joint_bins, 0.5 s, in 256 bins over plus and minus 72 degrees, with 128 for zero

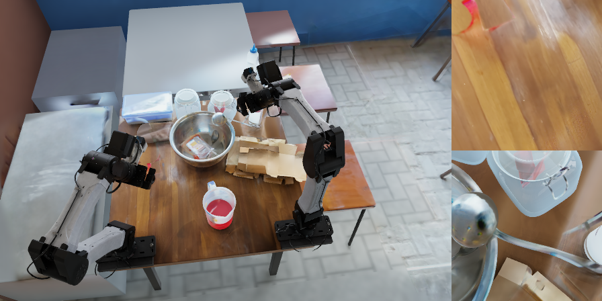R joints 14 95 90 -49 -11 -6, 414 -170 233, 51 33 -80, 42 -90 -10, 95. L joints -24 51 58 -73 0 -1, 174 232 202, 37 -17 -91, -40 -92 1, 94. Camera -376 18 1111, 56 -7 -83, -12 -99 0

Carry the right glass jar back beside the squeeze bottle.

129 128 128 128 128 128 255 128 128 128 128 128 128 255
